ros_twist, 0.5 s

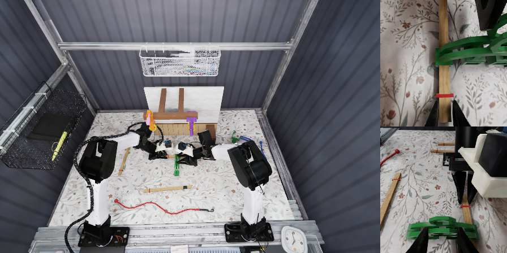R 332 -7 70, 1 88 -47, 100 -1 1, 34. L 383 74 19, -1 -63 -78, -100 2 0, 14. Camera -131 -53 891, 64 -2 -77, -2 -100 0

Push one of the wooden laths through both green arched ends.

right_twist: {linear: {x: 0.000, y: 0.000, z: 0.000}, angular: {x: 0.00, y: 0.00, z: 0.00}}
right_gripper: {position: 0.000}
left_twist: {linear: {x: 0.000, y: -0.004, z: 0.000}, angular: {x: 0.00, y: 0.00, z: 0.00}}
left_gripper: {position: 0.012}
